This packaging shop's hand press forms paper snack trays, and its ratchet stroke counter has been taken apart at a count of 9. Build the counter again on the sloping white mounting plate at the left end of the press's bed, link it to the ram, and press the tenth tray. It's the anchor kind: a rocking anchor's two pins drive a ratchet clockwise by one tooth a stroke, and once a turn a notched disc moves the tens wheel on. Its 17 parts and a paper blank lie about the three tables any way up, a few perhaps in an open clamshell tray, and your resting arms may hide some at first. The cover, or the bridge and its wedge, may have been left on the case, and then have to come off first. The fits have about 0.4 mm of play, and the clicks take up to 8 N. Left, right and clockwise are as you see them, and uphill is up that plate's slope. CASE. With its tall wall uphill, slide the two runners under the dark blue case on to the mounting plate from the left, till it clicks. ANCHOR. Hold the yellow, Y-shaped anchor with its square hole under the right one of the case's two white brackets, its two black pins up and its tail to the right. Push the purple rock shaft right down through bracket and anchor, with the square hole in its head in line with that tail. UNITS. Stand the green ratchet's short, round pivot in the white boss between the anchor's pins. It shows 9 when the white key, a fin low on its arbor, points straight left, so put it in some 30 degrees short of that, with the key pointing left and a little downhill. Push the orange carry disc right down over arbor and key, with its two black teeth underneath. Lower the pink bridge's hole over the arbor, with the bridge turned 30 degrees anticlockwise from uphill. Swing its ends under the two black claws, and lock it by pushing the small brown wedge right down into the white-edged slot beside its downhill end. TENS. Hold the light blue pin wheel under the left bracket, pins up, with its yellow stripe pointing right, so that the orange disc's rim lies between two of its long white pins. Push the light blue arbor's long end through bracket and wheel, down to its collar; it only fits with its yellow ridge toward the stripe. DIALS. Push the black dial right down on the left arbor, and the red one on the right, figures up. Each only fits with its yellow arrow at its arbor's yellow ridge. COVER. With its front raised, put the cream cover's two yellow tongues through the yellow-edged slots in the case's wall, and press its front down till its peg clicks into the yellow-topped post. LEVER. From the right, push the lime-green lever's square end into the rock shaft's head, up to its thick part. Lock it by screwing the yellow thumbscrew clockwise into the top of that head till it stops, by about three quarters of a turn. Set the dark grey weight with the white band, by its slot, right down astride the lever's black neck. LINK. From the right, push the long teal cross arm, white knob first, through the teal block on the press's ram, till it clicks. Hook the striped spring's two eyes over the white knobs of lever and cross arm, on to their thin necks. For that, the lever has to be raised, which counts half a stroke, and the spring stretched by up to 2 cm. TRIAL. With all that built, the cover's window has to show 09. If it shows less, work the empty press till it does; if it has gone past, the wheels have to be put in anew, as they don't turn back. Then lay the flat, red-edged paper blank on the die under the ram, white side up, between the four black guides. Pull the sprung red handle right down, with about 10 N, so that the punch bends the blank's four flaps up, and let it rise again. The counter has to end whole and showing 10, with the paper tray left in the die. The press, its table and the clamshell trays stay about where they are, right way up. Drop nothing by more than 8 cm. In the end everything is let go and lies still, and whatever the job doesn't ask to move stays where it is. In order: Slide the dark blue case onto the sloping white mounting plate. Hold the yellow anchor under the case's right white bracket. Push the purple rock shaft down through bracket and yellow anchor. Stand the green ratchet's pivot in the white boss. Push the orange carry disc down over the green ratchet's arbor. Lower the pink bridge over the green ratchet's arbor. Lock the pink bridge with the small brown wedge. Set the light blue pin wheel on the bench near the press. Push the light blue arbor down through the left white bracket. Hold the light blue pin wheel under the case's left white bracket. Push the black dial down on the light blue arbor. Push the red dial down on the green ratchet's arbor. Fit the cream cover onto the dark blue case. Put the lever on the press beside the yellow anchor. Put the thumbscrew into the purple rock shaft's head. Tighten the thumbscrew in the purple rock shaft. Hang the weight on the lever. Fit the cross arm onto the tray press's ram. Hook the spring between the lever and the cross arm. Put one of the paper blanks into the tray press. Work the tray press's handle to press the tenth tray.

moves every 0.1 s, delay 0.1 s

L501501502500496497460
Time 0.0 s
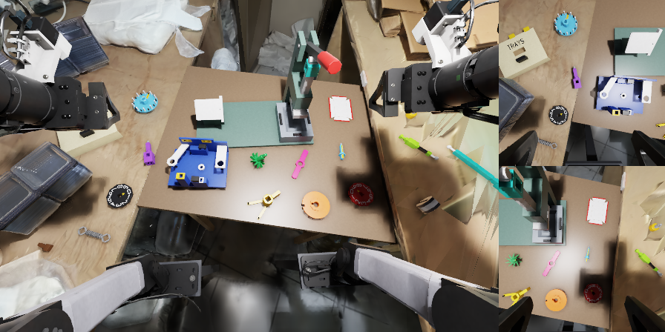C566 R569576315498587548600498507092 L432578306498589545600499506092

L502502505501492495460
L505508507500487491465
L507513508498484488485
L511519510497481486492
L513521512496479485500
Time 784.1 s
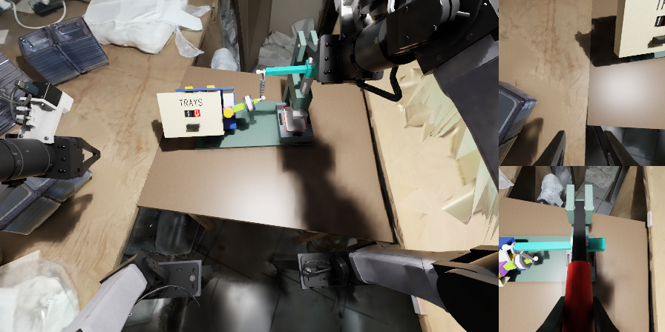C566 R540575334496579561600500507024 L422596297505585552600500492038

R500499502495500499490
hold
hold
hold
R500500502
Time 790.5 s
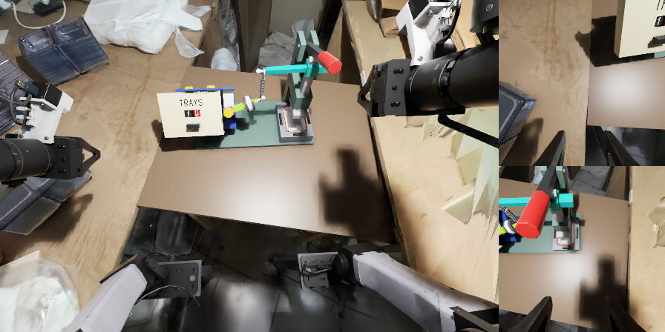C566 R555569311497582558600499506054 L422596297505585552600500492038

R500502499
R500502499
R500502499
hold
hold
hold
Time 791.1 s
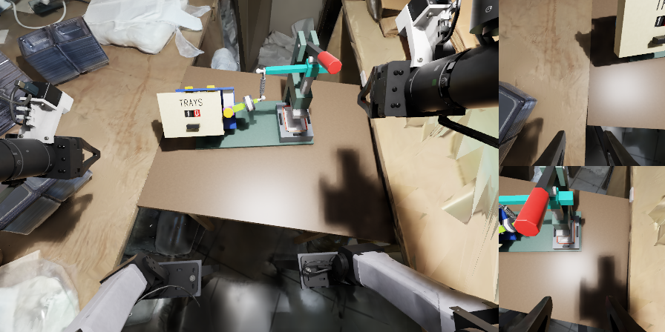C566 R555570311497582557600499506054 L422596297505585552600500492038

hold
hold
hold
hold
hold
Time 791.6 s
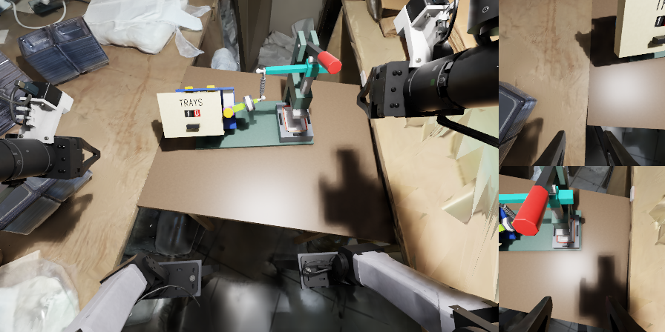C566 R555570311497583556600499507054 L422596297505585552600500492038

hold
hold
hold
hold
hold
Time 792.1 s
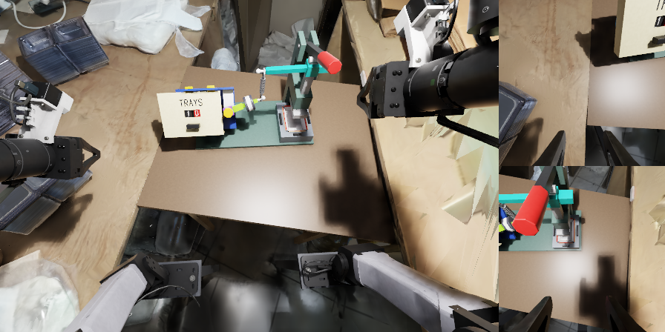C566 R555570311497583556600499507054 L422596297505585552600500492038

hold
hold
hold
hold
hold
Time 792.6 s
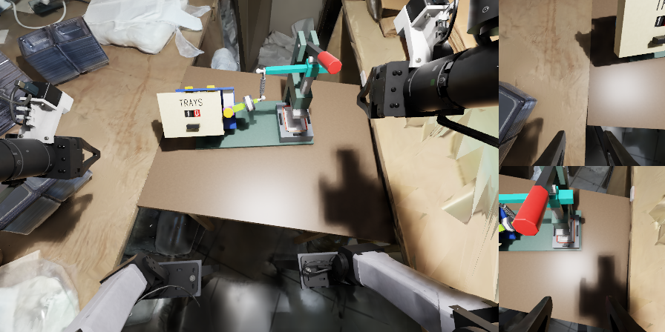C566 R555570311497583556600499507054 L422596297505585552600500492038

done
